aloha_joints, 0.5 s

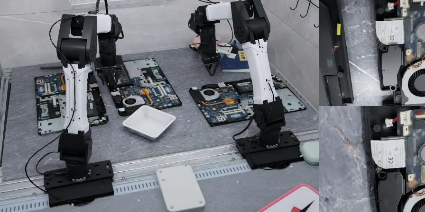R joints 12 122 99 -69 8 104, 398 -244 74, 1 -14 -99, -100 4 -1, 43. L joints -25 111 91 -63 -3 -23, 368 154 103, 13 0 -99, -1 -100 0, 43. Camera -885 269 880, 79 -19 -58, -23 -97 0
[-0.435, 1.943, 1.584, -1.091, -0.059, -0.393, 0.46, 0.217, 2.123, 1.729, -1.196, 0.144, 1.816, 0.46]

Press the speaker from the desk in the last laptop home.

[-0.435, 1.943, 1.584, -1.091, -0.059, -0.393, 0.46, 0.218, 2.152, 1.739, -1.193, 0.149, 1.822, 0.46]
